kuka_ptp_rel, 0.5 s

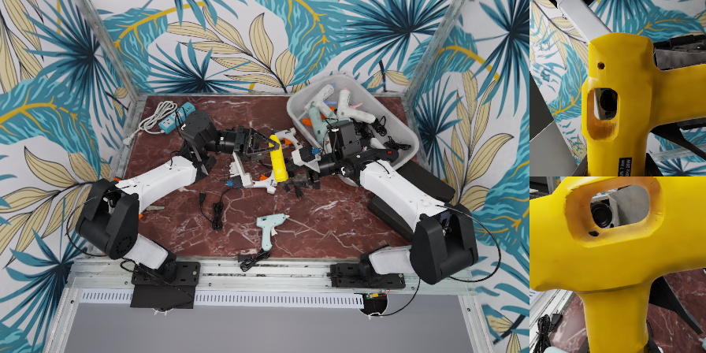R joints 24 76 52 -21 -71 -51, 210 -41 251, -17 96 -22, 97 20 12, 33. L joints -30 86 54 45 70 99, 238 -20 341, -20 -98 7, 32 -13 -94, 33. Camera -167 -9 928, 49 2 -87, 2 -100 -2

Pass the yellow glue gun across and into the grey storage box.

R: PTP_REL {A1 0.00, A2 -0.13, A3 -0.03, A4 -0.22, A5 0.17, A6 0.06}
R: GRIP(0.0)
L: PTP_REL {A1 -0.09, A2 -0.02, A3 0.11, A4 -0.16, A5 -0.09, A6 0.01}
L: GRIP(0.0)
